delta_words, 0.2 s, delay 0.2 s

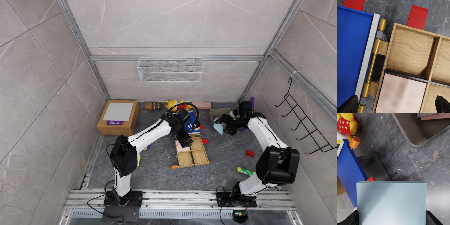R 322 716 494, -45 81 38, 70 58 -41, 75. L 99 725 412, 40 91 12, 36 -4 -93, 93. Camera 892, 0 76 65, 100 0 0

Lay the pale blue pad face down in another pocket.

R left 59 up 92 away 33 tipnear 20 cw 13 tipleft 36 close 40 L right 38 up 67 away 52 tipnear 4 ccw 24 tipright 34 open 1
